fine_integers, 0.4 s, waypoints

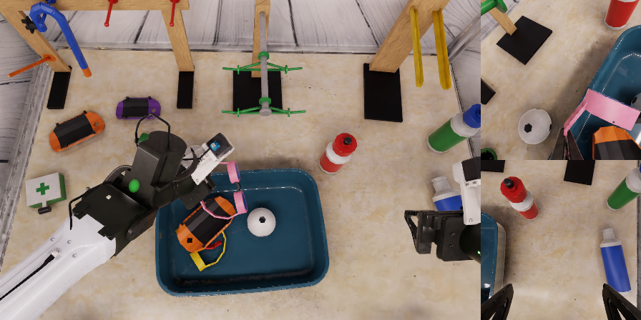R 255 -332 218, 53 6 -85, 7 -100 -2, 93. L 358 63 138, 50 -47 -72, -78 -61 -15, 4. Camera 154 -4 754, 34 1 -94, 2 -100 0
25537,-33244,21827,-29774,-1004,-8529,9320,35793,6255,13816,24333,-12784,10604,370

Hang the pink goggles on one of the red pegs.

25544,-33230,21849,-29773,-1003,-8530,9320,39576,12347,17034,23970,-8214,14950,0
